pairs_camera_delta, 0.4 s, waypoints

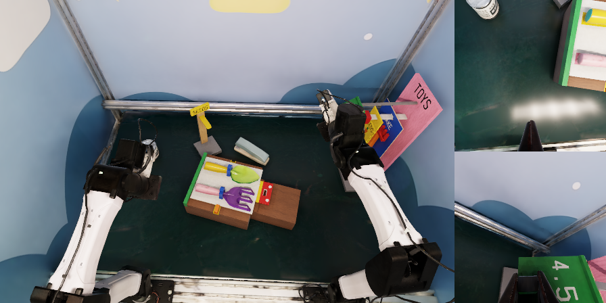R 335 -119 829, 22 -57 79, 80 -36 -48, 18. L -231 110 808, 6 21 98, 99 11 -8, 0. Camera 963, -1 -56 -83

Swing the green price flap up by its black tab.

R: position x=-13 y=-4 z=-16 rotation rx=-4.4 ry=-22.9 rz=+15.2 grip=-5 | L: position x=+0 y=+0 z=+0 rotation rx=+0.1 ry=+0.0 rz=+0.0
